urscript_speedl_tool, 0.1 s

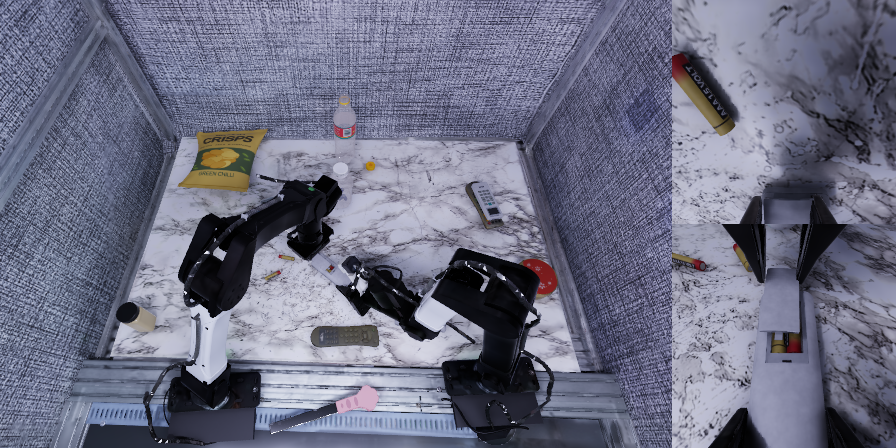R 6 867 344, -66 50 56, 65 0 76, 44. L -82 844 413, -2 100 -3, 66 3 75, 25. Camera 882, -2 86 51, 100 3 0

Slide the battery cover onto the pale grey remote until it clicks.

speedl(in_tool([0.000, 0.000, 0.000, 0.00, 0.00, 0.00]), a=5) # right
rq_move(201) # right
speedl(in_tool([0.000, 0.000, 0.000, 0.00, 0.00, 0.00]), a=5) # left
rq_move(222) # left
